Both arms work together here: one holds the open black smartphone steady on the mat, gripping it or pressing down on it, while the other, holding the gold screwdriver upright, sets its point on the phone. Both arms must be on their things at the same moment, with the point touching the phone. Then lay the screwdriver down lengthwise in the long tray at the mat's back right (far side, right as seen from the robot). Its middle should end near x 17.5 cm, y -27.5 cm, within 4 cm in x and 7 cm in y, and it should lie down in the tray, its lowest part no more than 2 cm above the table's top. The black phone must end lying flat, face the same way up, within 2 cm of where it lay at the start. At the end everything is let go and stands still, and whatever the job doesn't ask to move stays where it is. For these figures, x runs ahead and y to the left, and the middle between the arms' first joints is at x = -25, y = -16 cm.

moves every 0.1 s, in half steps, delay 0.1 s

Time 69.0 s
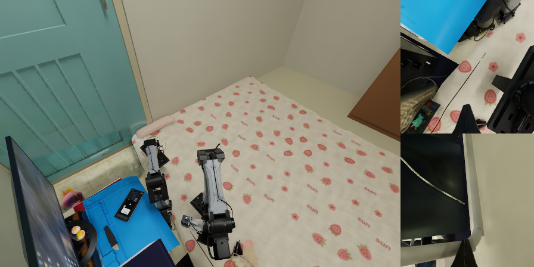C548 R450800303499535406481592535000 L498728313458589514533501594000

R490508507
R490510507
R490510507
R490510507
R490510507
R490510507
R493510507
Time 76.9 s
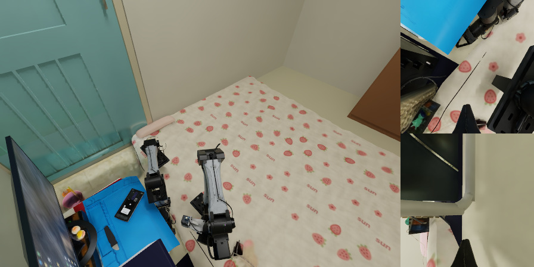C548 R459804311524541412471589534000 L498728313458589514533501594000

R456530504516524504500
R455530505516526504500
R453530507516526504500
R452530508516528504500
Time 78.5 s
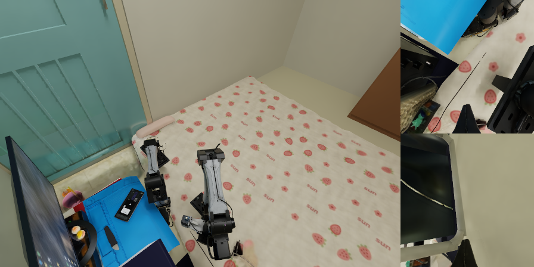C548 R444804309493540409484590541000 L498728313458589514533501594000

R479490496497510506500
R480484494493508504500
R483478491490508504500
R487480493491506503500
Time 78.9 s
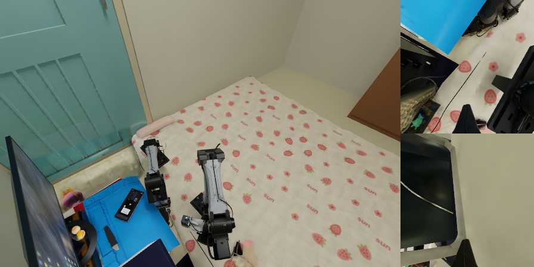C548 R443803309489539408484590540000 L498728313458589514533501594000

R489486494493504501500
R490492496
R493494496
R492498497
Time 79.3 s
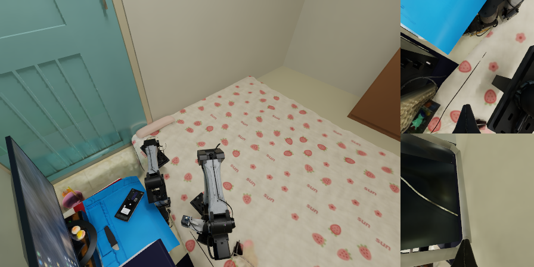C548 R442801308488536407484591538000 L498728313458589514533501594000

R492498497
R492498497
R492498497
R493498499
R493500499
R493500499
R493500499
R493500499
R493500499
R493500499
R493500499
R493500499
R493500499
R494502500
R496502499
R496500499
R496502499
R500500497500498500500
R507500496500496500500
R507500496
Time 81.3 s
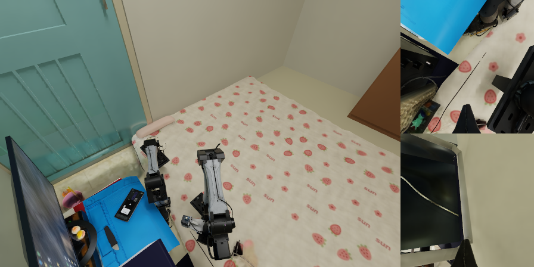C548 R442800308488535407483591537000 L498728313458589514533501594000

R513502493500492500500
R518500490500490500500
R518500490500490500500
R521500490501488499500
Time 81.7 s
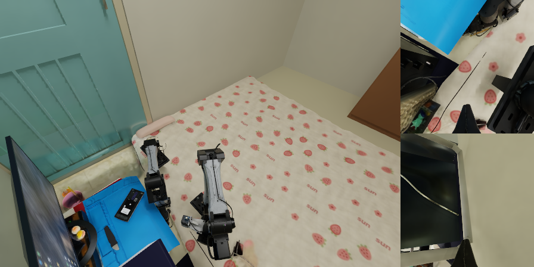C548 R442800308488535407482591537000 L498728313458589514533501594000

R527500487501486499500
R524500487500488497500
R526500486500486497500
R530498485499484499500
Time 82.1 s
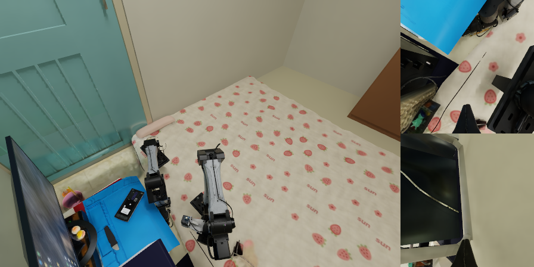C548 R444801308491536407481591537000 L498728313458589514533501594000

R526498486500486500500
R527498485500486500500
R528498483501486499500
R527498485500488497500
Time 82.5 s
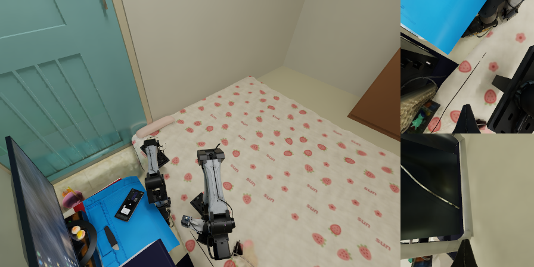C548 R446801308495536407479591536000 L498728313458589514533501594000

R527498485501488499500
R530498485501486499500
R527498485501488499500
R531498483501486499500
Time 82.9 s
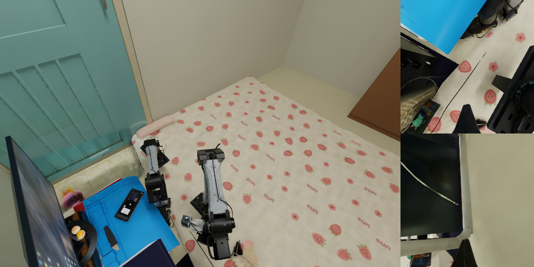C548 R447802307498537407478591536000 L498728313458589514533501594000

R533498485501486499500
R530496485501486499500
R531496483501486499500
R534498483501484499500
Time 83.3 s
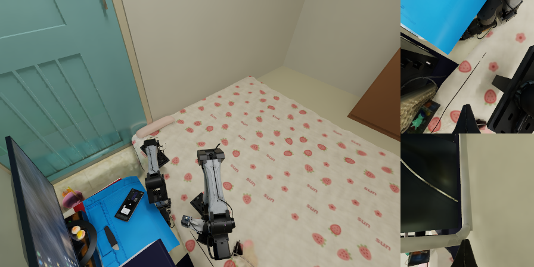C548 R449802307501538407476590536000 L498728313458589514533501594000

R533494482500486497500
R533494482500486497500
R534496483501486499500
R530496485501488499500
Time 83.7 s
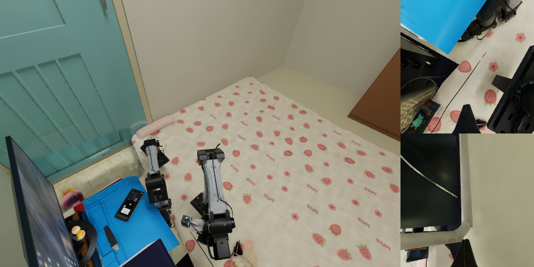C548 R451803306505539408475590536000 L498728313458589514533501594000

R527498487504490499500
R524502490507490499500
R521506493509492497500
R521508493511492497500
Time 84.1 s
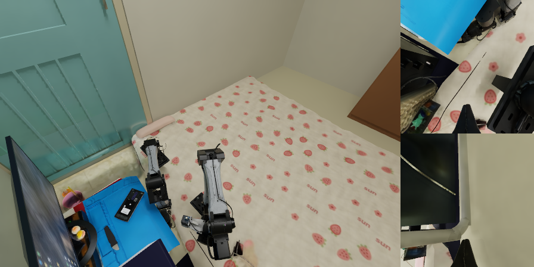C548 R452804306506540409474589537000 L498728313458589514533501594000

R520512494514492497500
R520518497517494497500
R518516499516494499500
R516516499516494499500
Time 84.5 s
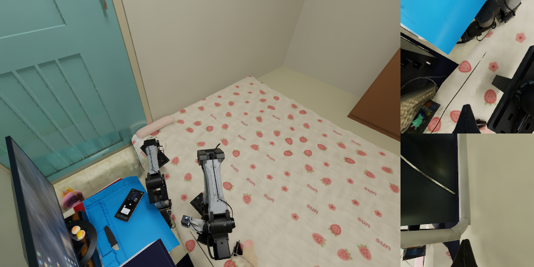C548 R453804306506541409473589538000 L498728313458589514533501594000

R516514499516494499500
R517514500516494499500
R516514499516494499500
R516514499516494499500
R516514499516494499500
R516514499516494499500
R516514499516494499500
R516514499516494499500
R516514499516494499500
R516514499516494499500
R516514499516494499500
R508514500514498500500
R504514501516500502500
R501514501514502503500
R497514503516502504500
R491514503516506507500
R487514504516508507500
R482514504515510510500
R480514506515510510500
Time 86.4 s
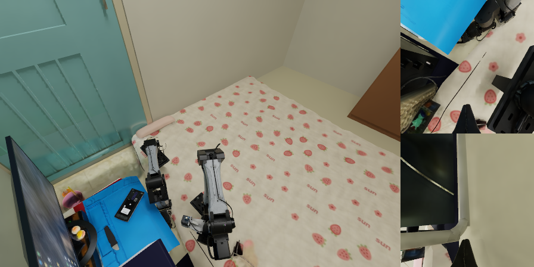C548 R452805306505541409473588539000 L498728313458589514533501594000

R479514507515510510500
R479514507514510511500
R477514508515512510500
R476514510516514507500
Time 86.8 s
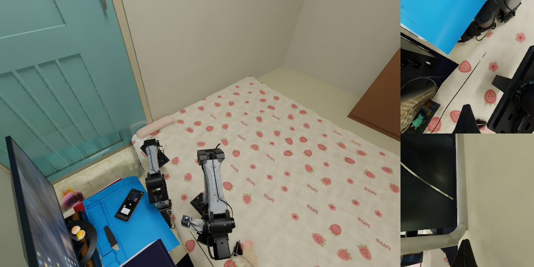C548 R450805306501541409473588539000 L498728313458589514533501594000

R476516510517514506500
R476516513517516506500
R476516513517516503500
R476516513517518503500
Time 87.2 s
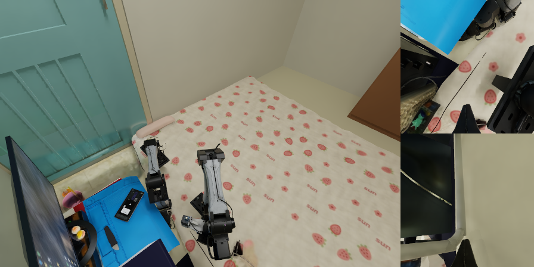C548 R447805306495541409473587541000 L498728313458589514533501594000

R479516513517516503500
R479516513517516503500
R480516514516516502500
R479516515517516500500
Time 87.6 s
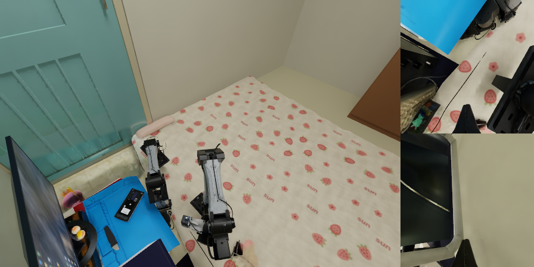C548 R444805307489542410476587543000 L498728313458589514533501594000

R479516515518518502500
R479516515518518502500
R480516514517516503500
R481514515516516502500
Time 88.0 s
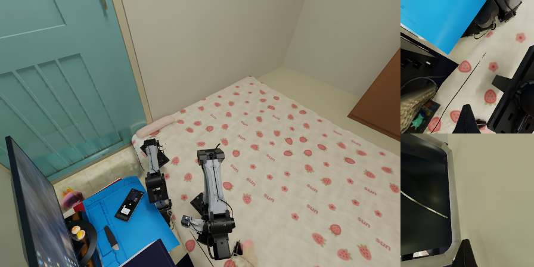C548 R442805307483543411480587546000 L498728313458589514533501594000

R481514515516516502500
R481516515517516503500
R481516515517516503500
R481516515518516502500
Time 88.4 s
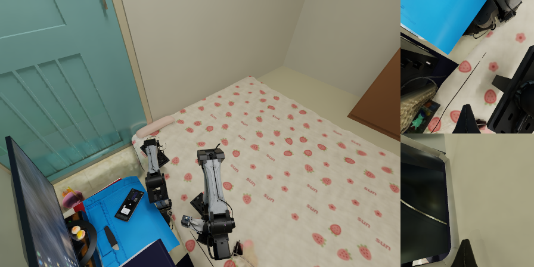C548 R439805308477543413483587547000 L498728313458589514533501594000

R481516515518516502500
R481516515518516502500
R481514515517516503500
R480514514517516503500
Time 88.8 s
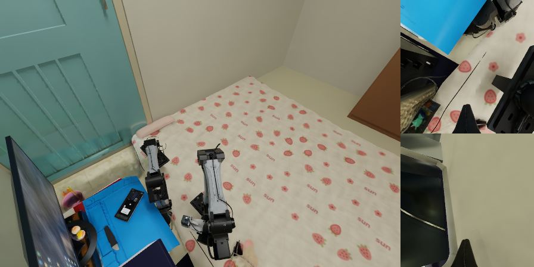C548 R437806309472544415487586549000 L498728313458589514533501594000

R484514513517512503500
R490512510516510502500
R494510508514506503500
R496510507514504503500
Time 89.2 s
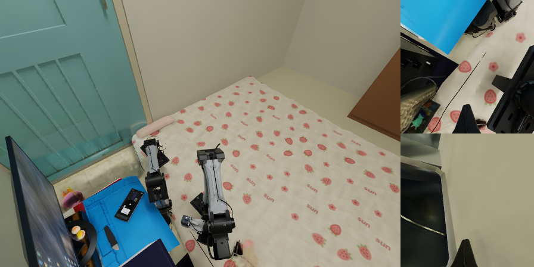C548 R435806309468544416490586550000 L498728313458589514533501594000

R497510506514504503500
R499510507514502503500
R499510507514502503500
R499510507514502503500
R499512507517502503500
R499512507517502503500
R499512507516502504500
R499510507514502503500
R499510507514502503500
R496510507514504503500
R491510508514506503500
R489510511516508504500
R486508511514510503500
